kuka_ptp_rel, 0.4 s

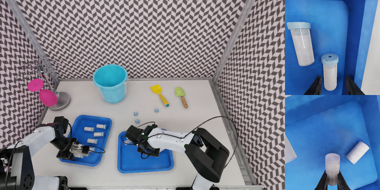R joints 55 96 58 -49 15 71, 202 -95 39, 22 -12 -97, -28 -96 6, 16. L joints 6 79 39 -54 9 104, 181 297 28, -7 -17 -98, -99 13 5, 41. Camera -124 -63 881, 64 1 -77, 0 -100 -1

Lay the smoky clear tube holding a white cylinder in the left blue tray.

R: PTP_REL {A1 4.50, A2 -8.13, A3 -8.69, A4 10.25, A5 11.57, A6 -24.41}
R: GRIP(13.5)
L: PTP_REL {A1 -13.14, A2 -3.63, A3 4.94, A4 1.12, A5 -1.95, A6 -28.59}
L: GRIP(42.1)
